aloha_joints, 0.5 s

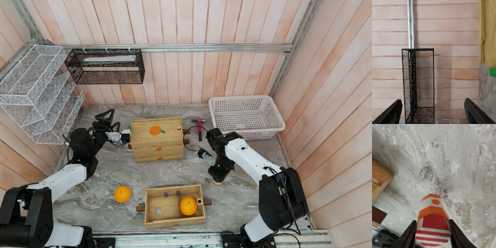R joints 21 90 65 -68 0 -26, 239 -213 91, -4 -2 -100, 74 -67 -2, 43. L joints -4 82 40 43 17 90, 437 226 251, 93 -36 -1, 0 1 -100, 77. Camera -119 -62 882, 63 -1 -77, -2 -100 0
[-0.067, 1.425, 0.691, 0.742, 0.295, 1.576, 0.82, 0.375, 1.568, 1.137, -1.183, 0.004, -0.462, 0.46]

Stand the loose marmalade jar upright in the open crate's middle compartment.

[-0.067, 1.425, 0.691, 0.742, 0.295, 1.576, 0.83, 0.738, 1.570, 1.559, -1.561, 0.006, -0.490, 0.35]
